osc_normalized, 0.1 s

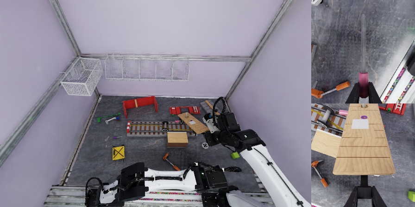R 268 -222 218, 46 17 -87, 35 -94 0, 20. L 104 -168 95, 34 -22 -92, -88 -41 -23, 12. Camera -51 50 859, 64 1 -77, 3 -100 1

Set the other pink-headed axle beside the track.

[0.000, 0.000, 0.000, 0.000, 0.000, 0.000, 1.00, -0.025, 0.071, 0.067, 0.052, -0.036, -0.093, 1.00]
